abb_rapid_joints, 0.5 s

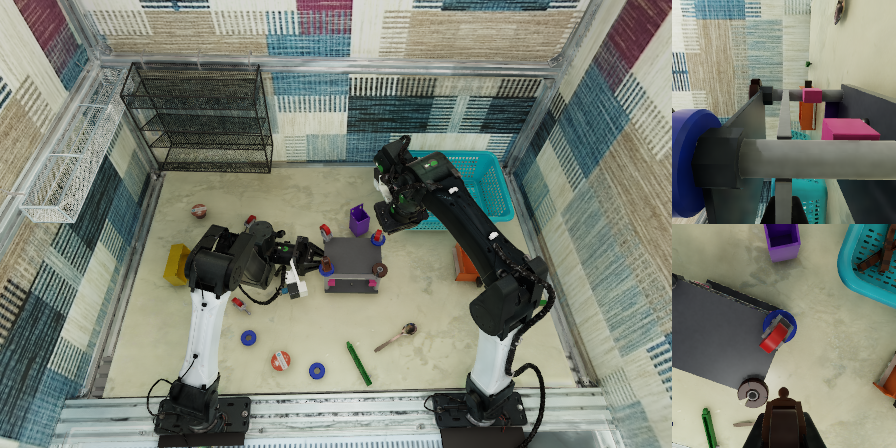R joints 29 107 116 -84 3 10, 350 -118 228, 22 8 -97, 33 -94 0, 19. L joints -17 135 58 78 83 91, 346 24 81, -18 -98 0, 1 0 -100, 6. Camera -168 33 982, 57 -3 -82, -2 -100 1
T_ROB_R: MoveAbsJ [29.3,107.5,115.7,-83.6,2.7,9.6], vmax, fine, tool0;
T_ROB_R: g_MoveTo 19.4;
T_ROB_L: MoveAbsJ [-17.2,135.0,57.8,77.6,83.5,90.9], vmax, fine, tool0;
T_ROB_L: g_MoveTo 5.6;

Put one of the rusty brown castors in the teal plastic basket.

T_ROB_R: MoveAbsJ [20.6,119.3,130.6,-84.3,3.2,5.9], vmax, fine, tool0;
T_ROB_R: g_MoveTo 0.0;
T_ROB_L: MoveAbsJ [-17.4,135.4,57.0,77.0,81.8,91.2], vmax, fine, tool0;
T_ROB_L: g_MoveTo 0.0;
